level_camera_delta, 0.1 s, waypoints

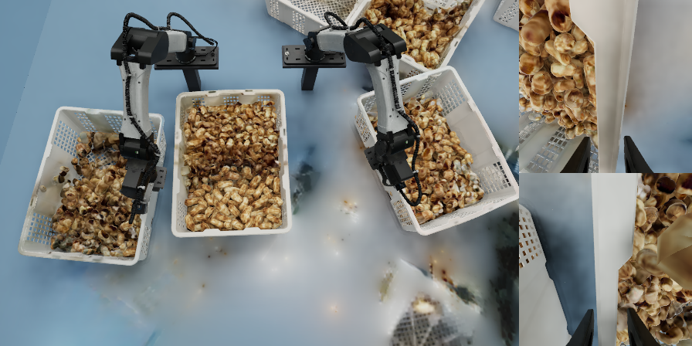R -328 1138 320, -16 98 -15, -99 -14 9, 31. L 395 1128 419, 29 93 22, -88 35 -33, 31. Camera 1292, 1 95 31, 100 -1 0

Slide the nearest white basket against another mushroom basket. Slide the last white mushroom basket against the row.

R502496500500501499469 L500496500499500500469
